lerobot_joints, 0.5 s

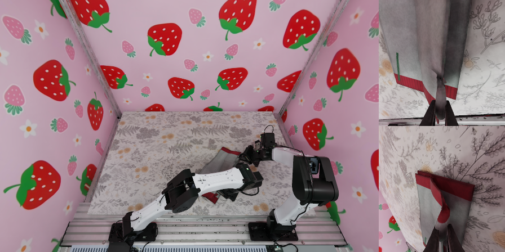R joints -3 97 49 -19 -34 39, 349 -226 56, 35 54 -76, -44 -62 -65, 9. L joints -73 140 124 -87 -15 -41, 162 -87 65, 18 28 -94, -54 -78 -33, 11. Camera -127 52 896, 64 0 -77, 0 -100 -1
{"right_j1.pos": -2.6, "right_j2.pos": 96.5, "right_j3.pos": 48.9, "right_j4.pos": -18.9, "right_j5.pos": -34.1, "right_j6.pos": 39.2, "right_grip.pos": 9, "left_j1.pos": -73.5, "left_j2.pos": 140.1, "left_j3.pos": 124.2, "left_j4.pos": -87.2, "left_j5.pos": -14.9, "left_j6.pos": -40.6, "left_grip.pos": 12}

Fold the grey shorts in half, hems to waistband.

{"right_j1.pos": -2.5, "right_j2.pos": 96.0, "right_j3.pos": 49.0, "right_j4.pos": -18.9, "right_j5.pos": -33.9, "right_j6.pos": 39.4, "right_grip.pos": 0, "left_j1.pos": -73.5, "left_j2.pos": 140.1, "left_j3.pos": 124.2, "left_j4.pos": -87.2, "left_j5.pos": -14.9, "left_j6.pos": -40.6, "left_grip.pos": 0}
